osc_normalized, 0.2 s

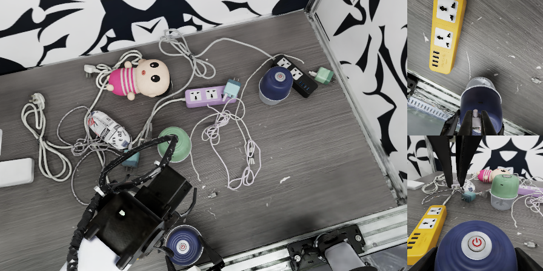R 97 48 99, 96 25 -12, 26 -97 3, 80. L 165 96 158, -2 5 -100, 55 -84 -5, 10. Camera 147 -4 772, 30 -9 -95, -26 -96 1

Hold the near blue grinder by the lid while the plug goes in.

[0.000, 0.000, 0.000, 0.000, 0.000, 0.000, 0.10, 0.005, -0.023, -0.002, 0.000, 0.000, 0.000, 1.00]
